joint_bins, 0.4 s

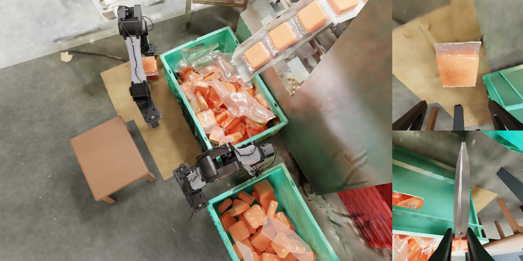R joints -6 102 51 -47 -15 62, 243 -204 331, -11 29 -95, -93 -36 0, 22. L joints 66 138 70 -28 1 0, 132 540 187, -4 -10 -99, 92 -40 0, 91. Camera -36 -352 1662, 13 25 -96, 88 -48 0

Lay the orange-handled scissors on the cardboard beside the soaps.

128 121 133 115 128 128 0 128 90 120 99 129 126 255
